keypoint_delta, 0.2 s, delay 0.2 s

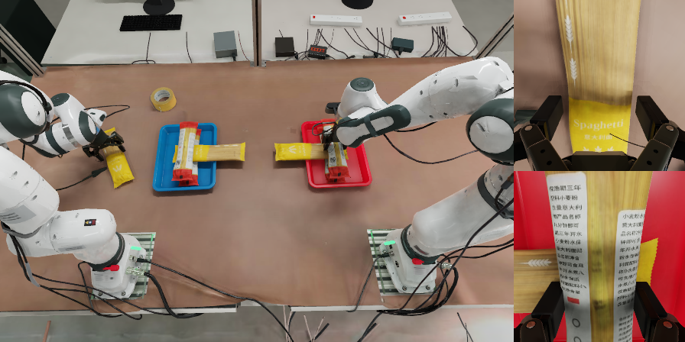R 309 998 600, 0 100 0, 100 0 2, 63. L -658 1043 600, 0 100 0, 88 0 48, 82. Camera 1073, -2 90 44, 100 2 0

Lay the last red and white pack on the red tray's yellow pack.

R500500500540499500460500498 L497518502504500501496499497
